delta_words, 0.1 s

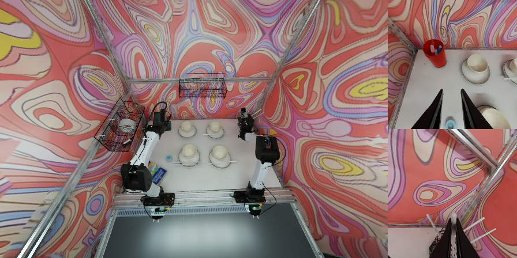R 437 635 728, 25 -12 96, 86 -43 -28, 7. L -210 618 566, -3 64 77, 100 0 4, 30. Camera 882, 0 76 64, 100 0 0

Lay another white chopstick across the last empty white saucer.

R left 4 up 79 near 7 tipaway 3 tipleft 5 close 7 L right 0 tipaway 0 open 1
